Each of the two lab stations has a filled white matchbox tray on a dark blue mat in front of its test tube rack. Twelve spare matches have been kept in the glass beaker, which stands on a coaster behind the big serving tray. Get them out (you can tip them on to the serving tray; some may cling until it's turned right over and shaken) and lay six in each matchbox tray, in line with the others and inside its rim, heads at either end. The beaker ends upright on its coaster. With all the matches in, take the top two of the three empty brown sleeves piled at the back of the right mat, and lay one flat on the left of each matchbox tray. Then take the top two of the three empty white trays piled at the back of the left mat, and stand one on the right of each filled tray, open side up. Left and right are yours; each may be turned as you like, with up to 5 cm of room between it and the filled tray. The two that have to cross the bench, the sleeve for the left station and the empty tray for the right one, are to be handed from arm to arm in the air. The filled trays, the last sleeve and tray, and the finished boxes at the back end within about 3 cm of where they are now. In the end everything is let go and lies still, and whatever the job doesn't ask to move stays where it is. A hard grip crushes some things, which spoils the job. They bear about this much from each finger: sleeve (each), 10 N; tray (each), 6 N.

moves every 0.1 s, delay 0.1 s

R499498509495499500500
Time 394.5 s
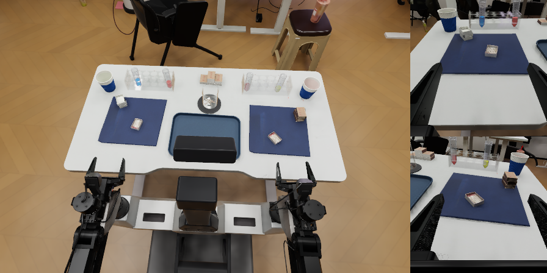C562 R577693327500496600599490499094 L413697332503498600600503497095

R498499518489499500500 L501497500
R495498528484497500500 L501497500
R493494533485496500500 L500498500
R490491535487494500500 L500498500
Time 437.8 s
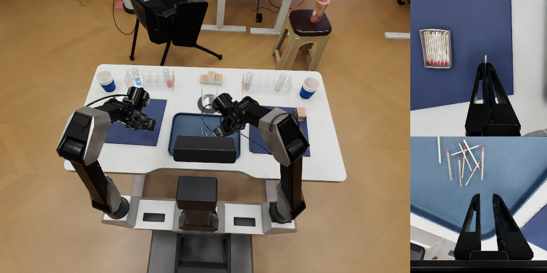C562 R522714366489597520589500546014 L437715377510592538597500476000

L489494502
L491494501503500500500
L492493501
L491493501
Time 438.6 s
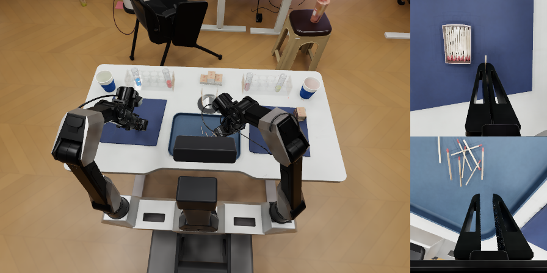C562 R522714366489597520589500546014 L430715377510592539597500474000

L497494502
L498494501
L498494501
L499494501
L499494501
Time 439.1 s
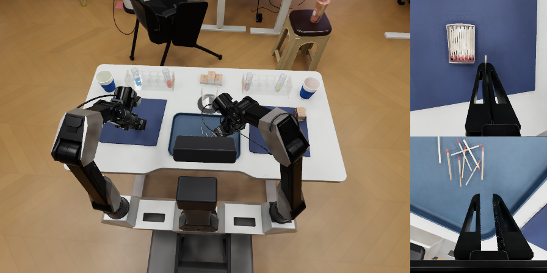C562 R522714366489597520589500546014 L430715377510591539597500474000

L499495501
L499497501
hold
hold
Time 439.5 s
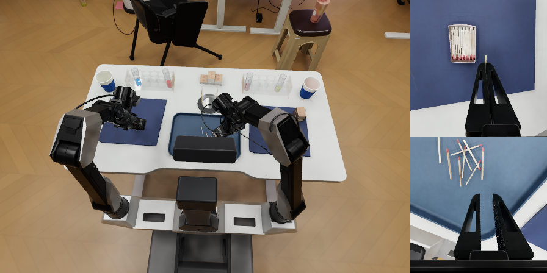C562 R521714366489597520589500546014 L429714377511591540597500474000

hold
R500507503 L494503507
R499513507 L489506514
R499518508 L483511521
R500521508 L481514525
R499518504 L485517518
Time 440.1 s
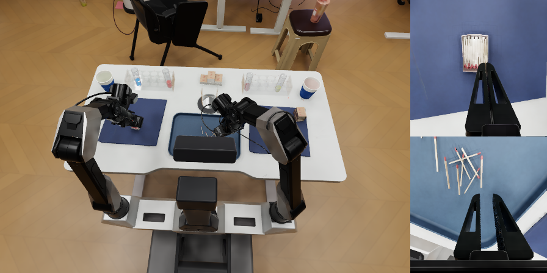C562 R521719369489597521589500546014 L424717384511591540596500474000

R498516500 L492519510
R498515498 L498515503
R497515497 L499513500
R498514498 L500508499
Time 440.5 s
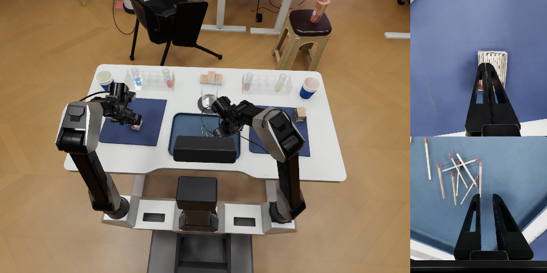C562 R521724369489597521589500545014 L422721387511591541597500475000

R499512498 L500505499
R500508499500500500486 L500502499499501500514
R500505499500500500486 L501501500499501500508
R500503499499500500495 L501501500499500500505
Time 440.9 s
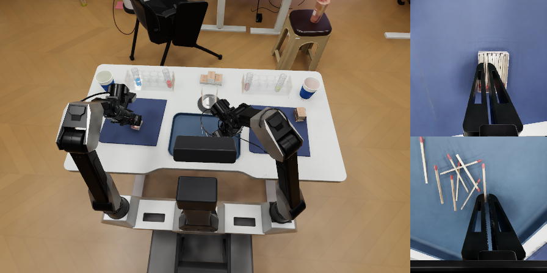C562 R520727369489597521589500546001 L422722387511591541597500474009

R501502499 L500501500
R501496499 L500494500
R501491497 L501487500
R500482498 L504481500501499500500
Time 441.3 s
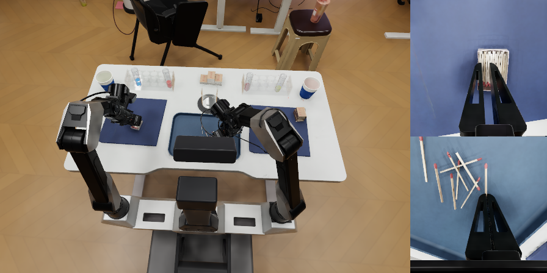C562 R521726368490598520589500546001 L422721386511592538597500474007

R499476500 L507477500501497499500
R504468501502498501500 L520481498500495499500
R510465500502497501500 L530487496500494500500
R521472498501497501500 L537494493499496500507
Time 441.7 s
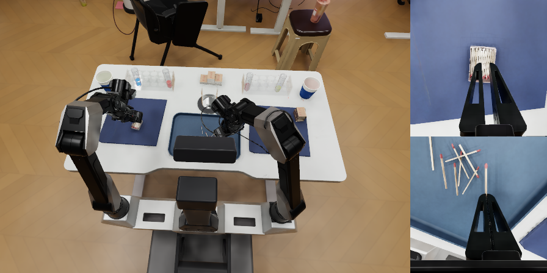C562 R523717367490598519588499548001 L428715385509592539598498482007

R529481498501497502500 L537497492499497500507
R536491496 L537499493500496500505
R538497495500499500500 L537499493499496500500
R537499495500499501500 L537500492499497500500
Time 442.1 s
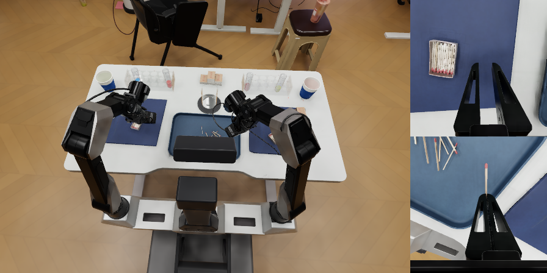C562 R537712365489598519586500552001 L443714381506592538600497491014

R536499495500498501500 L537501493499497500500
R537499495 L537501492499496500500
R537499496501499501500 L537501492499496500500
R537499495 L537500492499496501500
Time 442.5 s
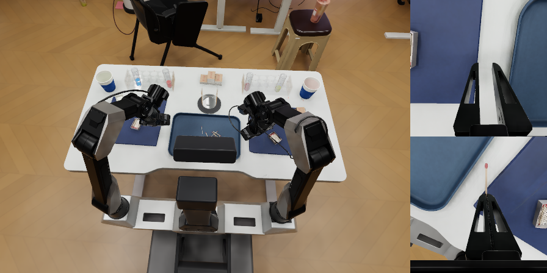C562 R549713363488598518584500555001 L455714378504593538600496499014

R537499495501499501500 L537500492499496501500
R537499495 L538501493499497500500
R537499496501499500500 L537501493499497500500
R532499496 L537501493499496500500
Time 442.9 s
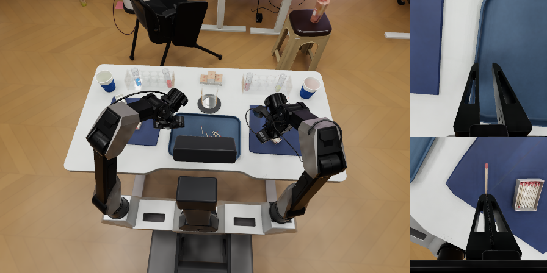C562 R563713361488598518582500557001 L468715375501593536600497506014

R527499496 L538500492499496500500
R515499498 L538500492499496500500
R506499499 L538500493499496500500
L537501493499496500500
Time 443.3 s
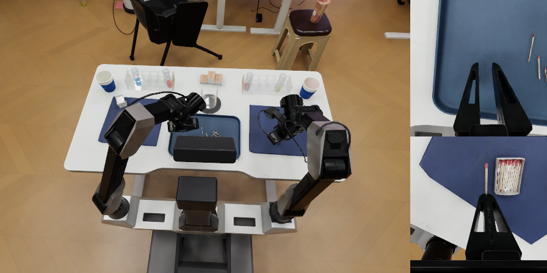C562 R570713360488597519583499556001 L482715372498594534599496515014

L535501493499496500500
L524501495
L520500497500499500500
L519499496500497500500
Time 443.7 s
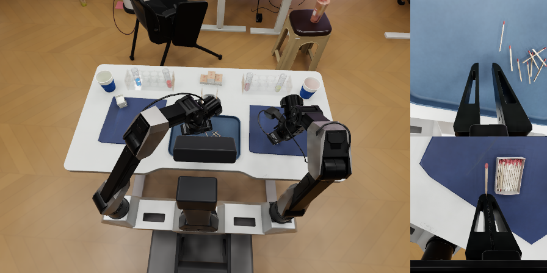C562 R570713360488597519583499556001 L491715369496595532598497520014

L520500497
L517501496500499500500
L510501498
L508500499
